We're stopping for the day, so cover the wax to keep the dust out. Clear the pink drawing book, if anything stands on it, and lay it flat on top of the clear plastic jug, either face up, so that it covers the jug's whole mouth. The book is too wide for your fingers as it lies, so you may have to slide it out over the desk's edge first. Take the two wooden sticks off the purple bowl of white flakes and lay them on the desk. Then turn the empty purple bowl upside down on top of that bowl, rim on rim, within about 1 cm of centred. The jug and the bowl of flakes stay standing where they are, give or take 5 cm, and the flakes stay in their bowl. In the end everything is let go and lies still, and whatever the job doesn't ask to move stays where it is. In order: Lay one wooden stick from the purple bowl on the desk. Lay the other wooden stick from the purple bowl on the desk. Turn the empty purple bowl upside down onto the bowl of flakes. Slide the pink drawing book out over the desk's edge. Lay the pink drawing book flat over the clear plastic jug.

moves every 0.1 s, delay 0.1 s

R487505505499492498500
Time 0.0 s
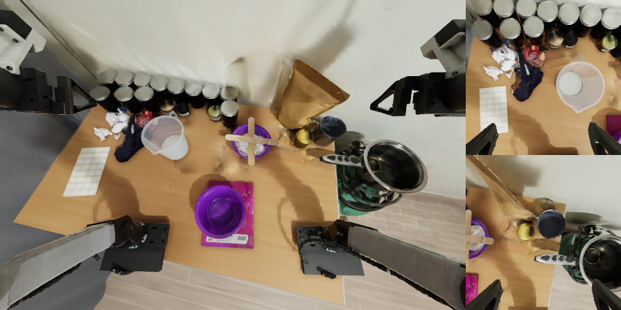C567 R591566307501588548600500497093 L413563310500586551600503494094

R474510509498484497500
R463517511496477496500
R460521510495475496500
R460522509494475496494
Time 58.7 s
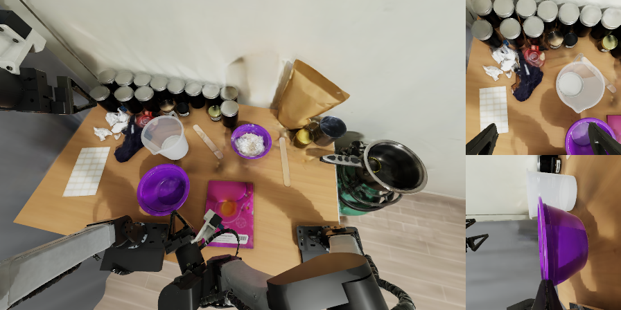C567 R457615256452510587504600491003 L414563310500586551600503494094

R500498500
R500498500
R500498500
R500498500
R500498500
R505485499503500496498
R510472499506500491498
R516469499510500485498
R519470499512501481498
R522480501513502476498
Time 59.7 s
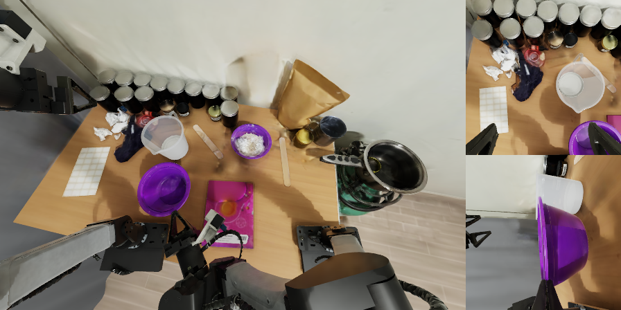C567 R460609256452509587512599496003 L413563310500586551600503494094

R523489503514502473498
R523490506515502472498
R523489507515502472498
R522487510515503472498
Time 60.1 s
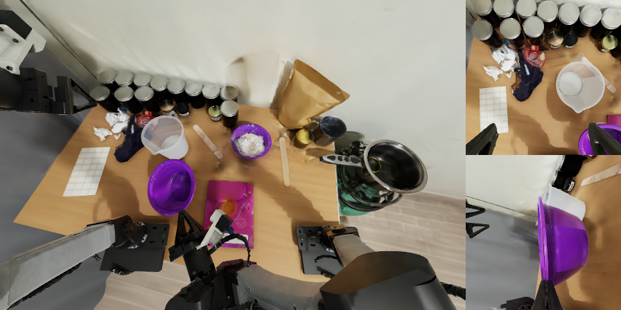C567 R466606256454510588535593508003 L413563310500586551600503494094

R523486513515503472498
R523486514514503472498
R522487515514503472498
R521487516514503472498
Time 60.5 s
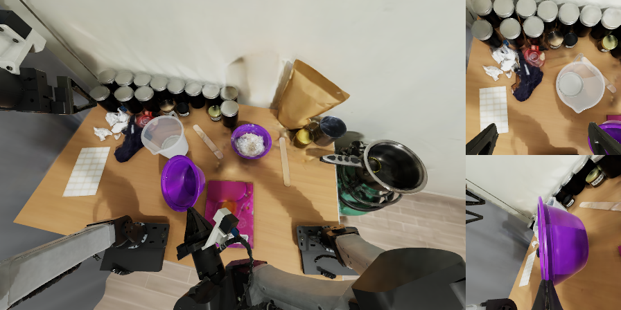C567 R473602258457510590558579519003 L413563310500586551600503494094

R521489518514504472498
R521489519514504472498
R521488519513504472498
R521487520513504472498
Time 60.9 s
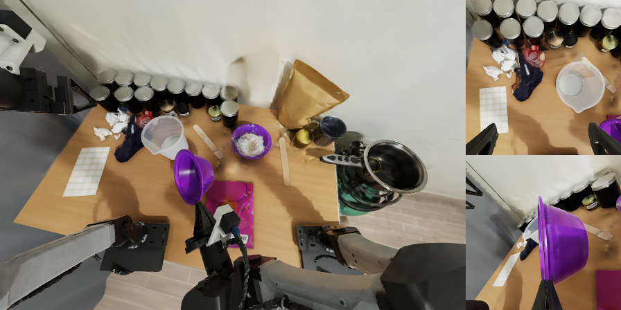C567 R478600262461510591577558527003 L413563310500586551600503494094

R520487520513504472498
R520488520512504471498
R519489520512504472498
R519488521511504472498
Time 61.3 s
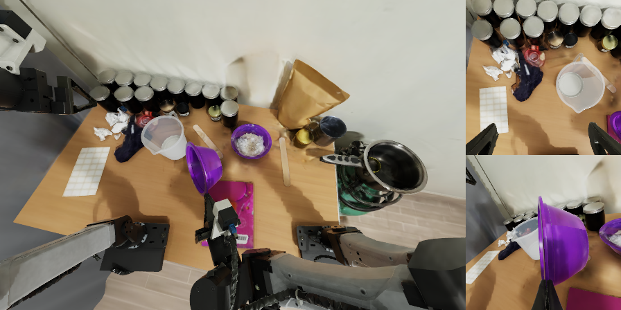C567 R484598266465510593590532531003 L413563310500586551600503494094

R519489521511504472498
R518489521510504472498
R517490520510503472498
R517491520509503471498
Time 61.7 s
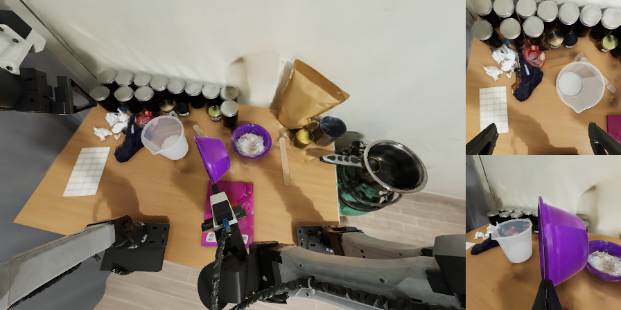C567 R489595272470509595595504530003 L413563310500586551600503494094

R518492520509503471498
R517492520508503472498
R517494520508503472498
R516495519507503472498
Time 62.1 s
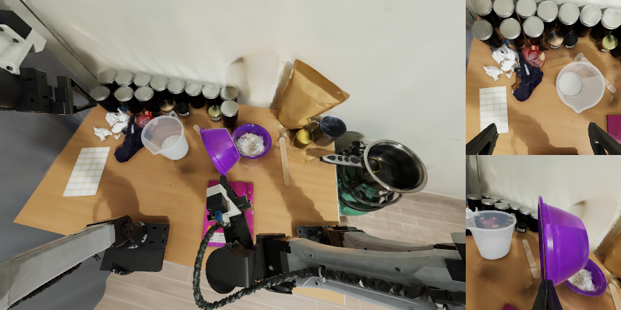C567 R495594277476509597593474526003 L413563310500586551600503494094

R516495518506502472498
R516495518506502473498
R516496518505502473498
R516499518505502472498
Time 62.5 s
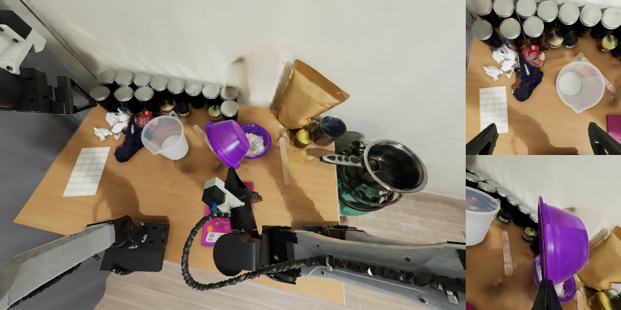C567 R500594282482510598582447520003 L413563310500586551600503494094

R515499518504502473498
R515500518503502473498
R515500517503502475498
R515501517502501475498
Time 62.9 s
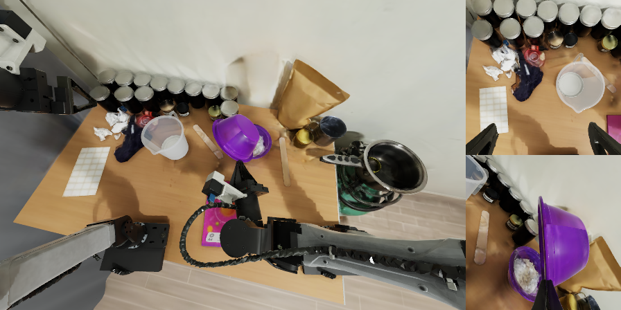C567 R506595288489510599564424515003 L413563310500586551600503494094

R515503517502501475498
R513505517501501475498
R511509516501501475498
R511511516500501475498
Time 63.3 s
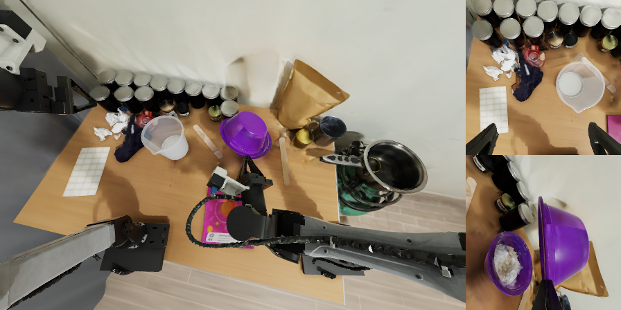C567 R511598292495512599540409513003 L413563310500586551600503494094

R513513517500502474498
R512516517499502474498
R511516515499501477498
R507514512499500482498
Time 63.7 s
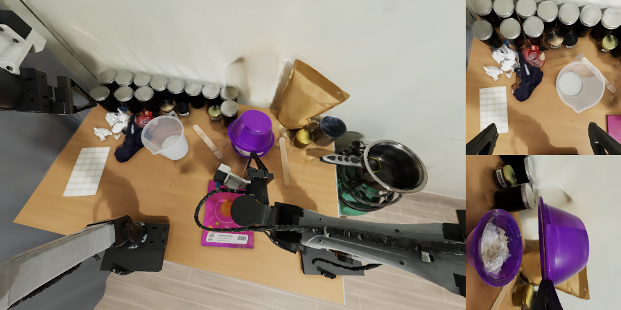C567 R516602297501513599514402513003 L413563310500586551600503494094

R503512508500500490498
R499510506500499497498
R498509504
R498508504
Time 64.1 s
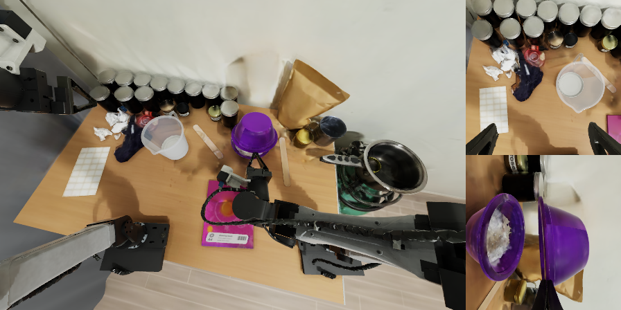C567 R518607298503514599500401514003 L413563310500586551600503494094

R497507504501500503498
R498508504501500503498
R498505504501500503498
R499502503501500503498
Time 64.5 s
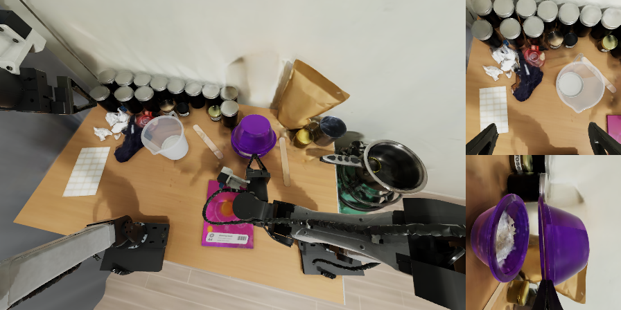C567 R518610298503514599499401514003 L413563310500586551600503494094

R499500502
R499500501
R499501501
R499501502
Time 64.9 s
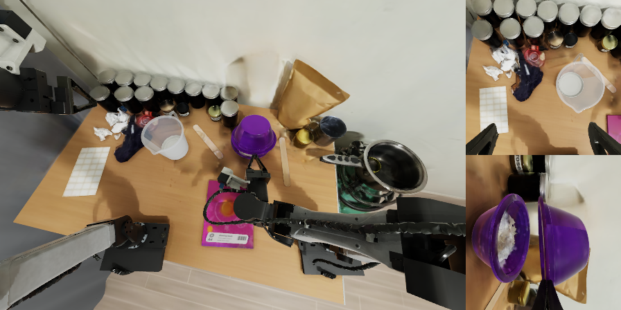C567 R518610298503514599499401514003 L413563310500586551600503494094

R500501503
R500501503
R499500502
R499500502
R499500502
R500500503
R500500503
R499500503
R499500502
R499500502
R499505505
R498509507
R498509507
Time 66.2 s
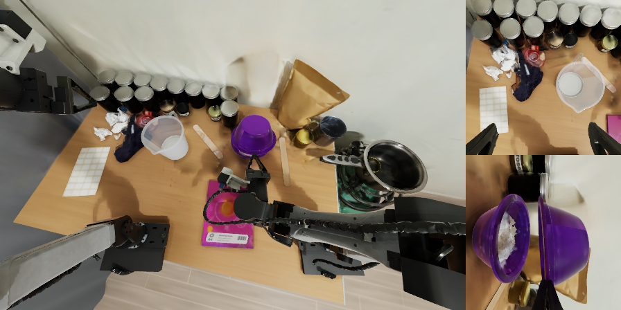C567 R518611298503514599499401514003 L413563310500586551600503494094

R498508506500501503498
R498506506501501504498
R497505505501500505498
R497505505501500505498
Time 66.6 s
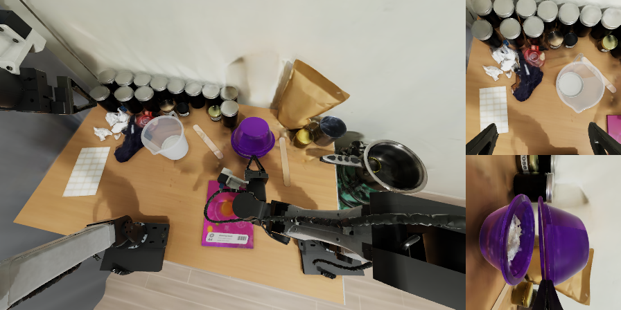C567 R518614299503514599498401514003 L413563310500586551600503494094

R498504505501500505498
R499504505500500504498
R499506504
R499505502
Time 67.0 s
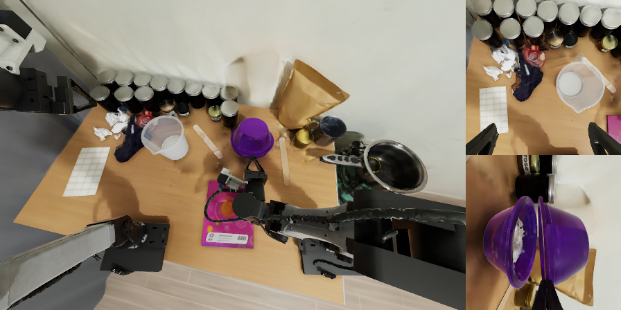C567 R517616299503514599499401514003 L413563310500586551600503494094

R499505501500500502498
R499503501
R500503502
R501503502
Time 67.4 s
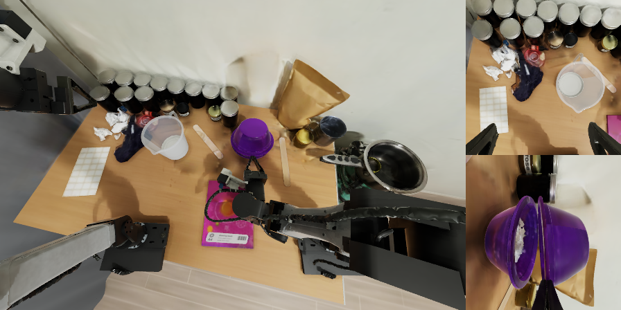C567 R518616299503514599499401514003 L413563310500586551600503494094

R500503502
R500503502
R500503502
R500503502
R500503502
R500503502
R500503502
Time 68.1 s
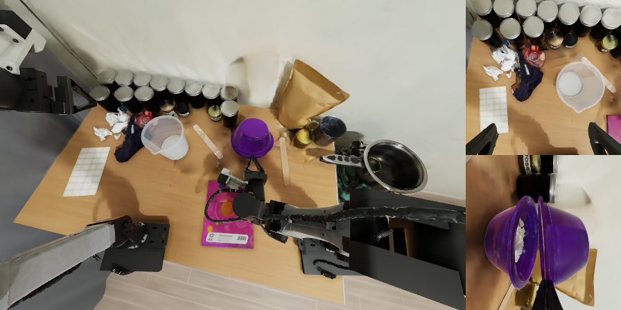C567 R518616299503514599499401514003 L413563310500586551600503494094

R500502502
R500502501
hold
hold
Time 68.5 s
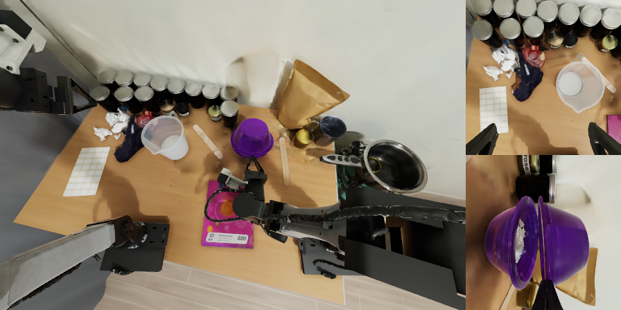C567 R517617299503513599501401513003 L413563310500586551600503494093

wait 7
R499505500500500500514
R499510499500500501510
R499513498500500501507
R499510498501501503500
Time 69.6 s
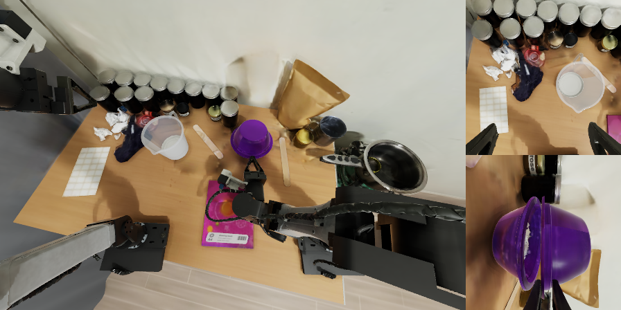C567 R518620299503515599499401515013 L413563310500586551600503494093

R497508498502501505500
R498508497503501505500
R498504498503501505520
R497499498503501505520
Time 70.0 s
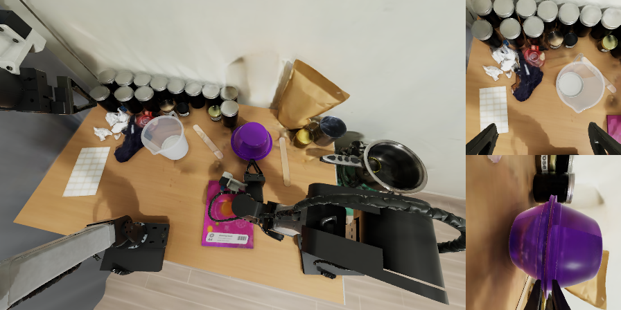C567 R518626299503516599498401516017 L413563310500586551600503494093

R496494499503501506531
R496495499503501505520
R496495501502501504511
R497494504502501503500
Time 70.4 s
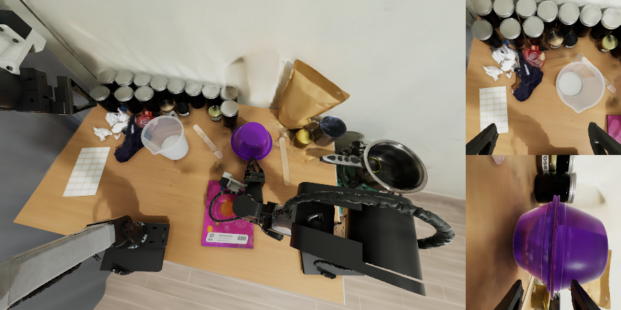C567 R518627299503515599500401515051 L413563310500586551600503494093

R495492507502501503500
R492490509503501504500
R493491511503501503500
R493491512503500503500
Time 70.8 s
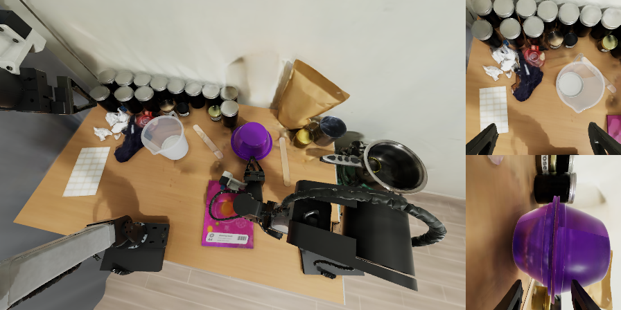C567 R518627300503515599501401515051 L413563310500586551600503494093

R494491511502500502500
R494491510502500502500
R493490508502500502500
R494491506502500502500
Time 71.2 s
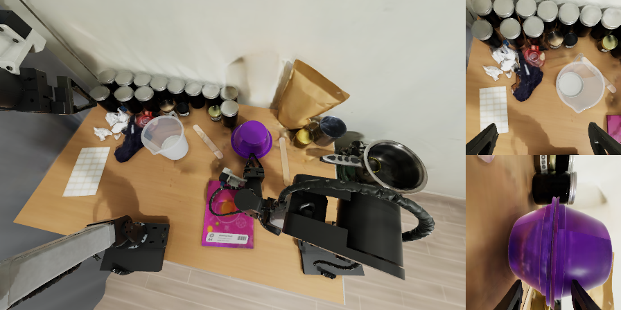C567 R518627303503515599502401515051 L413563310500586551600503494093

R496493503
R498496500502501500500
R500497498501501499500
R500497499
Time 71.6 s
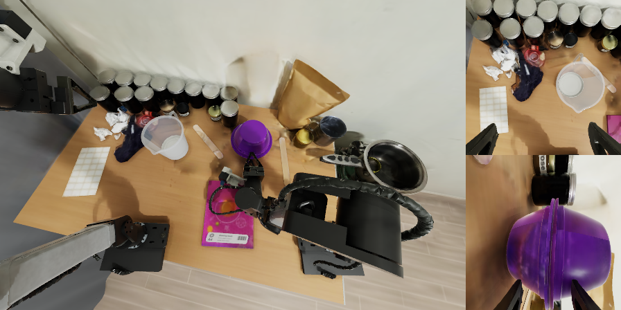C567 R517627304502515599502401515051 L413563310500586551600503494093

R501496499
R501496499
R500496499
R500496499
R501496500
R500496500
R500496499
R500496499
R500496499
R500496500
R500496499
R500496499
R500496499
R500488490502501501500
R499481481502501502500
R499478476502502503500
